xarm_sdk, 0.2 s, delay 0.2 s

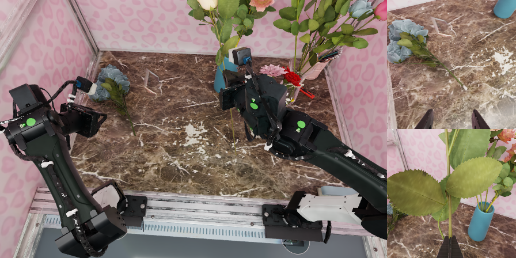R 282 -31 400, 89 40 -22, 41 -91 1, 2. L 210 334 279, 65 -25 -72, -34 -94 1, 42. Camera -122 28 871, 46 3 -89, 6 -100 0
right.set_servo_cartesian([281.6, -31.3, 399.7, 176.5, -77.1, 27.6])
right.set_gripper_position(19)
left.set_servo_cartesian([209.9, 334.0, 279.4, 178.9, -44.3, -19.2])
left.set_gripper_position(391)

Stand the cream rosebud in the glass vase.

right.set_servo_cartesian([294.0, -83.1, 426.4, 174.6, -77.5, 30.9])
right.set_gripper_position(0)
left.set_gripper_position(386)
